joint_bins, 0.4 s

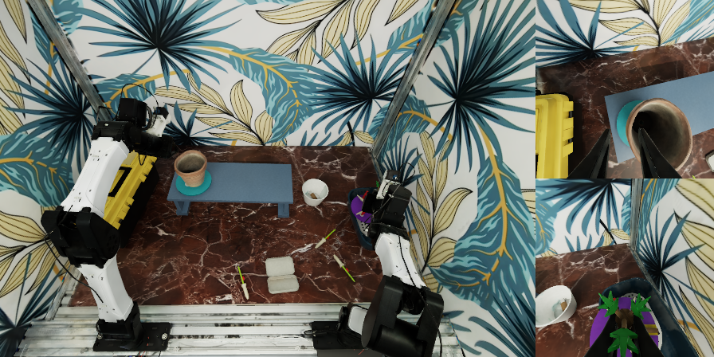R joints -22 71 40 6 -5 -1, 377 -438 189, 86 -25 -44, -29 -96 -1, 15. L joints -3 112 120 -61 13 6, 497 244 264, 56 -26 -79, -27 -96 12, 33. Camera -115 -56 882, 62 -2 -78, -1 -100 2

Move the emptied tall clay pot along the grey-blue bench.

121 135 124 139 129 127 0 128 128 128 128 128 128 89
